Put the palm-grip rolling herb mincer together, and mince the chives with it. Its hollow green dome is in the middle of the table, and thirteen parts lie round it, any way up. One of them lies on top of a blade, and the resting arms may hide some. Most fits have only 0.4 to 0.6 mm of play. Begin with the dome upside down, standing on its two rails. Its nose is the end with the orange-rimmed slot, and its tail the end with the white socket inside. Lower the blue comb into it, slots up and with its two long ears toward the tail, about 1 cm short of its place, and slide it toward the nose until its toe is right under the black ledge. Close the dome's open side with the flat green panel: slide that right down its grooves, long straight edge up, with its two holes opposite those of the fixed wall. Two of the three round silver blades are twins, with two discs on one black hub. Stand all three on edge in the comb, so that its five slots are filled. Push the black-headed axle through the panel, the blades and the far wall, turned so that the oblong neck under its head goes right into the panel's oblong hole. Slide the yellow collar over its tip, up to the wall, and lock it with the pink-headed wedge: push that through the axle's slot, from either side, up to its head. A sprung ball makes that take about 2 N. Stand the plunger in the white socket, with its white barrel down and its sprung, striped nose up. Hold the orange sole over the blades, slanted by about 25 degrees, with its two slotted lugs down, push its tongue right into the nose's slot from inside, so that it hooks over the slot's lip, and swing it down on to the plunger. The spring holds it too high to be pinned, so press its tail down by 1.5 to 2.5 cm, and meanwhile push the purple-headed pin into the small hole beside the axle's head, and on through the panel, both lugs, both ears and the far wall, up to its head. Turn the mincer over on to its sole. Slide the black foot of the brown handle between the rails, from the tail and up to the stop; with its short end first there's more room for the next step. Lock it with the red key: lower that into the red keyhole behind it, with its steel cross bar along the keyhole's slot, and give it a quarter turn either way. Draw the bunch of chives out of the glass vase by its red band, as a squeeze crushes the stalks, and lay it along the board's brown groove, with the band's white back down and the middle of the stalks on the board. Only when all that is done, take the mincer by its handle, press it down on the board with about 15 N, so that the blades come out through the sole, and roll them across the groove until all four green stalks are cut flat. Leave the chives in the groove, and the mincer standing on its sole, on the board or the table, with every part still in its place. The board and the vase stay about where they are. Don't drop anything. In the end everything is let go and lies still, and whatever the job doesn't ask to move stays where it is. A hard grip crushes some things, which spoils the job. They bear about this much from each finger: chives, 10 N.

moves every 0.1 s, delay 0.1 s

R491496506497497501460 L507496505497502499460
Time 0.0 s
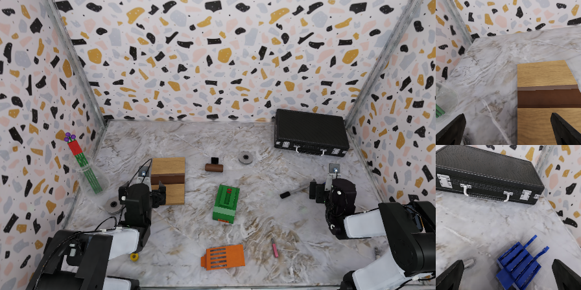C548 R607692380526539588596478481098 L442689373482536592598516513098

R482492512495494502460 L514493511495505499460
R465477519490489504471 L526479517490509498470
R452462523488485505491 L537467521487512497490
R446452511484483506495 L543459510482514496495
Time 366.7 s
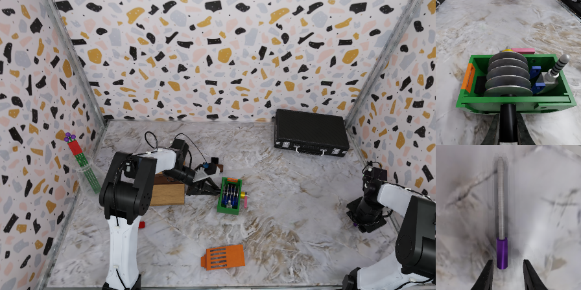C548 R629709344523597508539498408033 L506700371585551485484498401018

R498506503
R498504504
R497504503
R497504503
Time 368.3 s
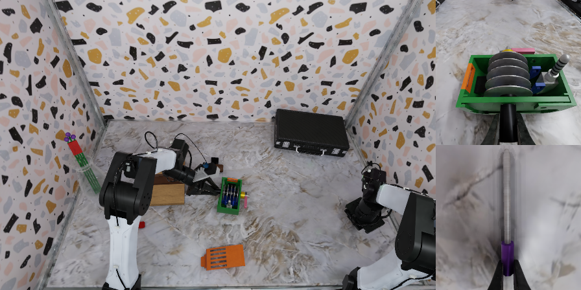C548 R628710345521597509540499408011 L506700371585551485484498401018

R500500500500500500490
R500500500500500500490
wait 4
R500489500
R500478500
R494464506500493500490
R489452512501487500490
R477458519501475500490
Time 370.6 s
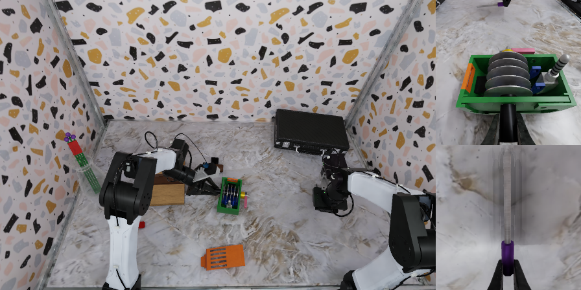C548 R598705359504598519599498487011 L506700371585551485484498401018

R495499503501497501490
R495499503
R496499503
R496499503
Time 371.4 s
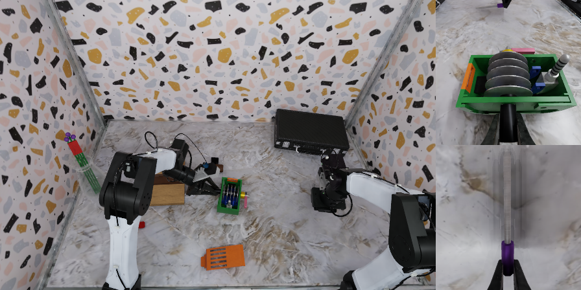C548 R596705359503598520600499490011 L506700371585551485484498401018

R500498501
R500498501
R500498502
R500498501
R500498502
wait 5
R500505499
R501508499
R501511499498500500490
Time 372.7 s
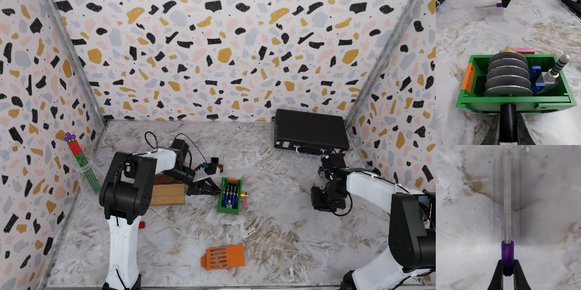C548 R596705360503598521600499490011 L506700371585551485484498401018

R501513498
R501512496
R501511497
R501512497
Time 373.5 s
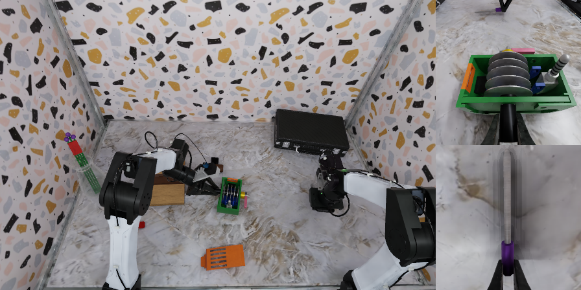C548 R596708361503598520600499490011 L506700371585551485484498401018

R501508493
R501508493
R501507493
R501504496
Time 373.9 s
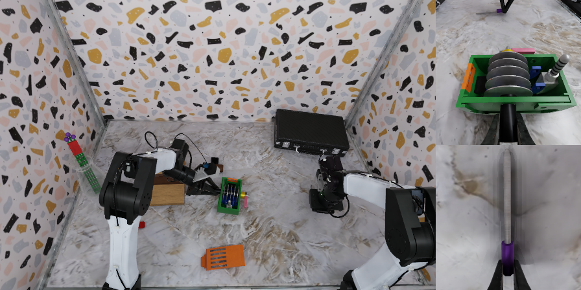C548 R596709360503598520600499490011 L506700371585551485484498401018

R501502497
R500502497
R500502496
R500502496
R500502496
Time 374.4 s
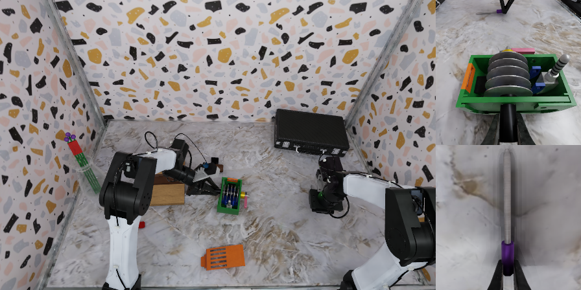C548 R596710361503598520600499490011 L506700371585551485484498401018

R500501497
R500501498
R500501498
R500501498
R500501498
R500501498
R500501498
R500501498
R500501498
R500501498
R500501498498500500514
R500501498498500500512
R500500499499500500510
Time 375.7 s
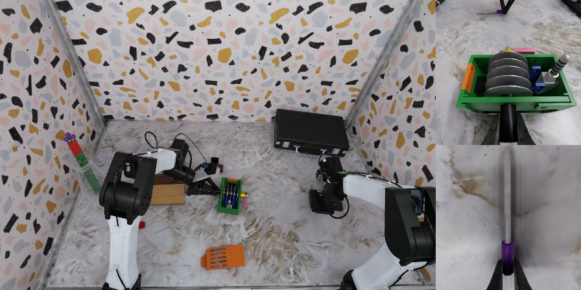C548 R596711359503598517600499491023 L506700371585551485484498401018

R500496504
R500496504
R500496504
R500496504
R500496504
R500496504
R500496504
R500497504
R501497504
R501496504
R500497504
R500497504
R500499503
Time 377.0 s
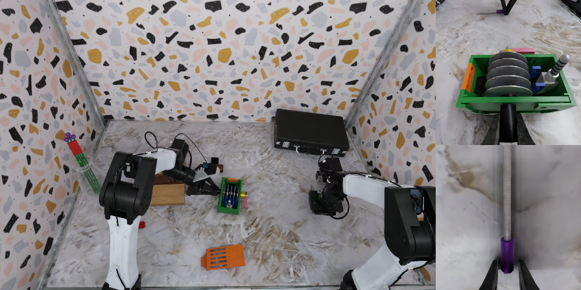C548 R596711359503598518600499491023 L506700371585551485484498401018

R501499502
hold
R500499501500500500477
R500499501500500500477
R500499501500500500490
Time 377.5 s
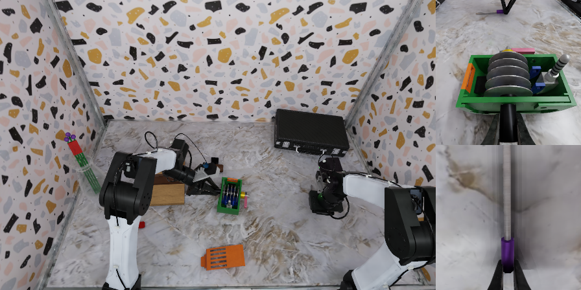C548 R596711359503598518600499491011 L506700371585551485484498401018

R500499501500500500490
R500499502500500500490
R500499502
hold
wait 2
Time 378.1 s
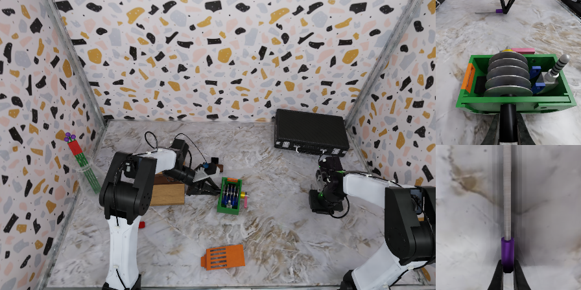C548 R596710360503598518600499491011 L506700371585551485484498401018

hold
R498491499
R497480498
R478473488
R460470476500499500490
R441472463499497500490
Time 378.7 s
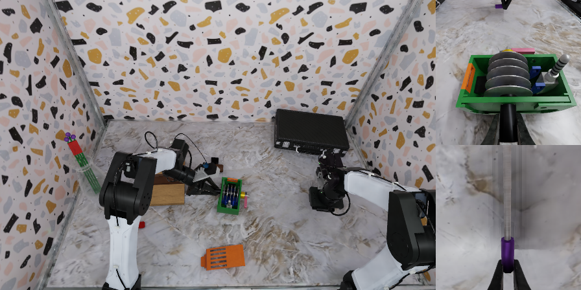C548 R592704360502598520600500492011 L506700371585551485484498401018

R438475456497499500490
R439477454496501499490
R441477456496503498490
R442476458497504498490
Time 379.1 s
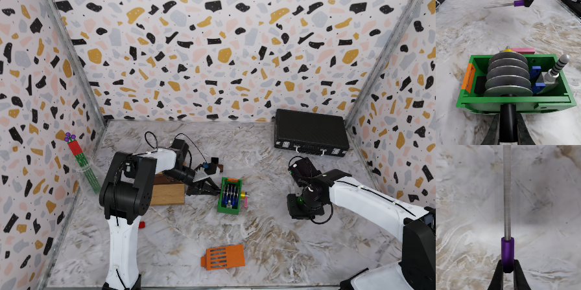C548 R565694345498598518600501505011 L506700371585551485484498401018

R444477458498505497490
R447485459498505497490
R450494460497505495490
R452502461497505495490
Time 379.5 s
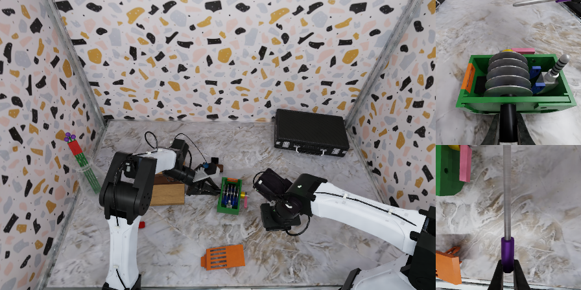C548 R545686334494598518599504510011 L506700371585551485484498401018

R451504462498504495490
R449504465499504496490
R447504468500503496490
R450507482500504496490
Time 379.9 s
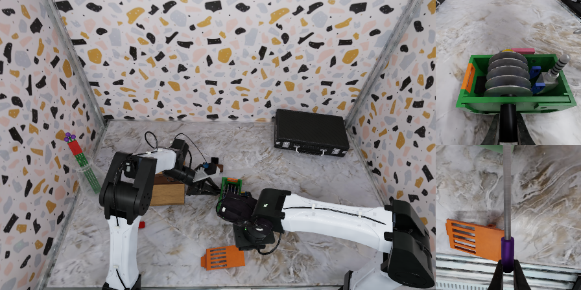C548 R522686319495599514599503513011 L506700371585551485484498401018

R454510494501504496490
R458513512501505495490
R460516523501506495490
R460518528502505495490
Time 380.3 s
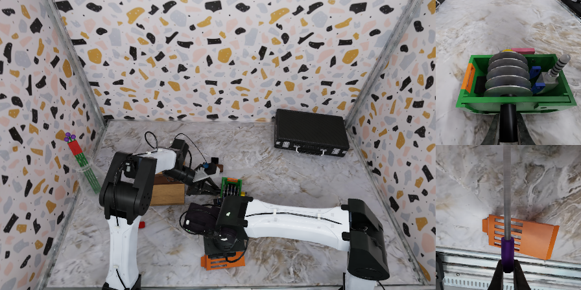C548 R505687317494599514599504513011 L506700371585551485484498401018

R462520531501505495490
R471523524501505494490
R478527516501505494490
R487532506501504493490
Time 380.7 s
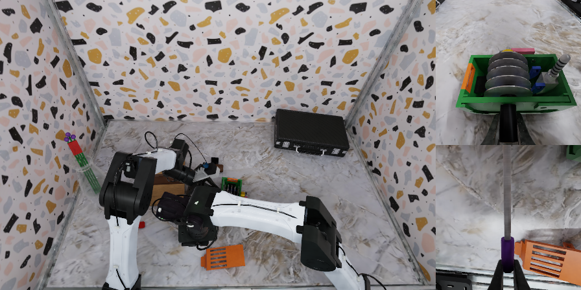C548 R488692326493599514600505508011 L506700371585551485484498401018

R489535502501504493490
R490536500501504494490
R490536498501504495490
R495527498502503496490
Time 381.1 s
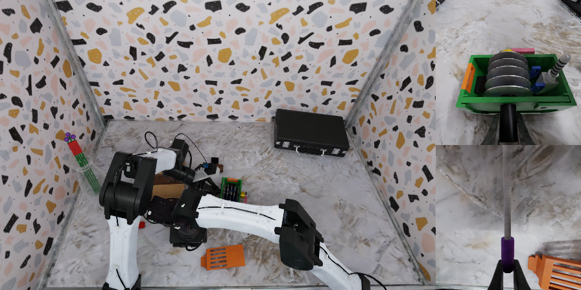C548 R484699327496599514600503505011 L506700371585551485484498401018

R498518500502502497490
R500511502502501498490
R501509503502501497490
R501509503502501497490
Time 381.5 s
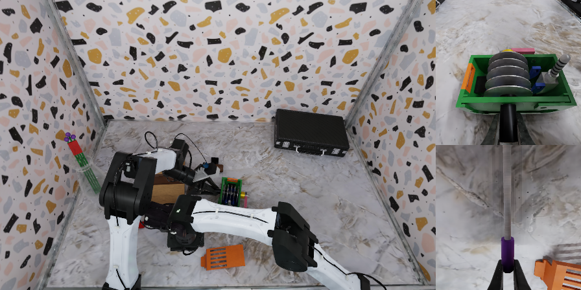C548 R483703326497599513600502504011 L506700371585551485484498401018

R502510503502501497490
R505511502502501496490
R505509500501501497490
R504506500
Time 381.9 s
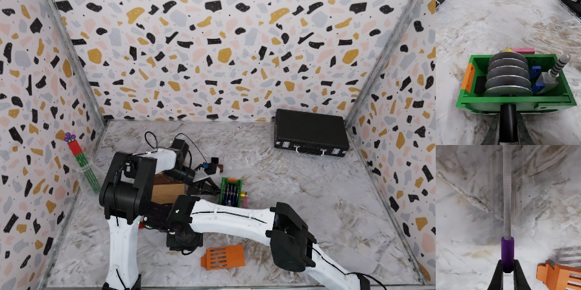C548 R482704327498599515600501503011 L506700371585551485484498401018

R503504499
R502504499
R502503499
R501503499
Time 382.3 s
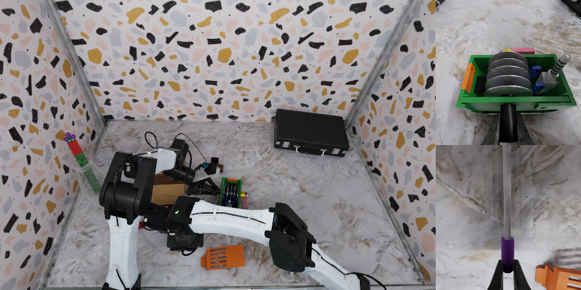C548 R483705327499599515600500503011 L506700371585551485484498401018

hold
hold
hold
R499503500
R499506499
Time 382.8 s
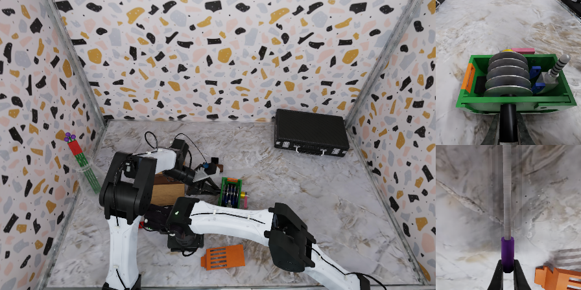C548 R483705327500599515600500503011 L506700371585551485484498401018

R500509499500499500490
R500510499
R499507500
R498506500
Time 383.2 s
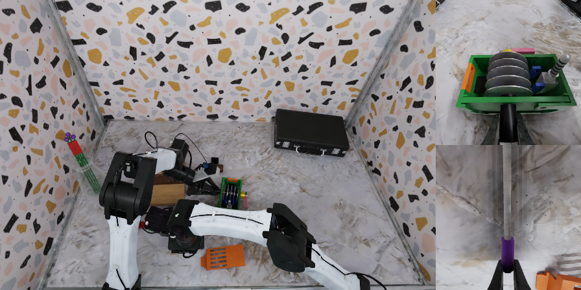C548 R483708326500599515600499503011 L506700371585551485484498401018

R498506501
R499506500
R500504500
R500502500
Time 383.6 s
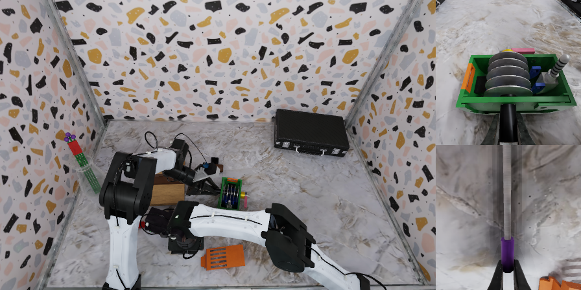C548 R483710326500599515600500503011 L506700371585551485484498401018

hold
hold
R500500500499499499514
R500500500499499499509
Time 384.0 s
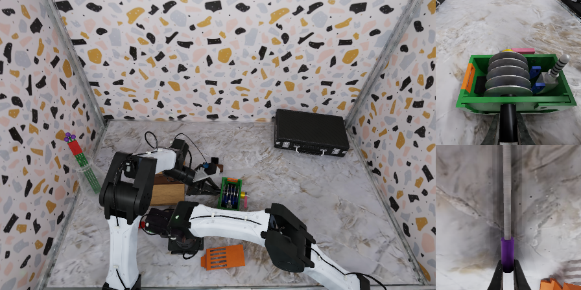C548 R483710326500599515600500503012 L506700371585551485484498401018

R500500500499499499507
R499497500
R498495500
R498495501
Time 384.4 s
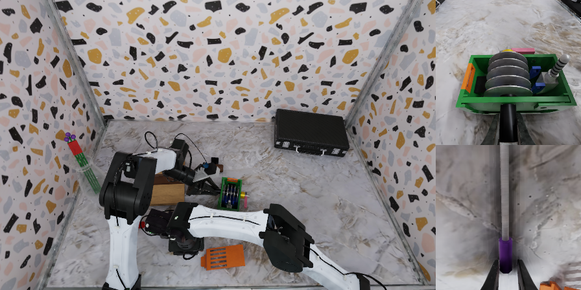C548 R483710326501599515600499503020 L506700371585551485484498401018

R500498500
hold
hold
hold
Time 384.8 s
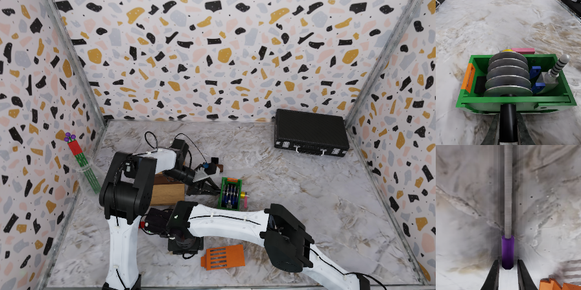C548 R483710326501599515600499504020 L506700371585551485484498401018

hold
R500490498500501501540
R500479496500501501540
R510467498500501501540
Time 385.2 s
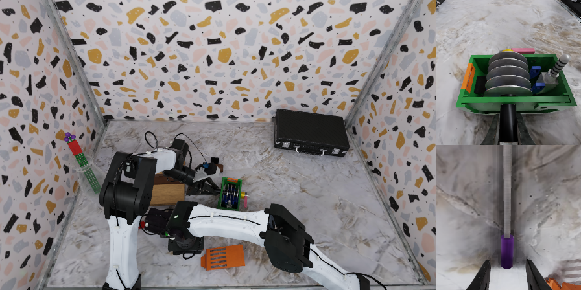C548 R483710326501599515600498504049 L506700371585551485484498401018

R519456500500500501525
R534451499500498501515
R543446498501495502500
R548452497501487503500
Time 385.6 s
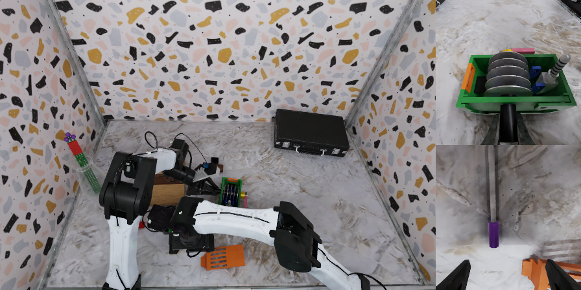C548 R489702325503599514600496506084 L506700371585551485484498401018

R546461495501480503500
R544468492501475504500
R542471490500473506500
R528470493500467510500
